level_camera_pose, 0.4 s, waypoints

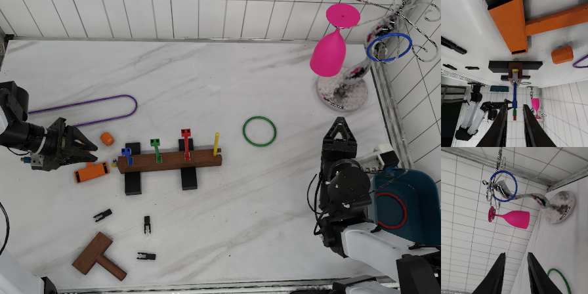R 308 661 370, 22 -1 98, 26 96 -5, 33. L -246 741 322, 73 68 5, -11 4 99, 23. Camera 849, 6 90 42, 100 -6 0
R577665343522499598526596495033 L439685331573568505489504599023

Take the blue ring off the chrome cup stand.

R594657359539483591501598518034 L439686331573568505489504599023
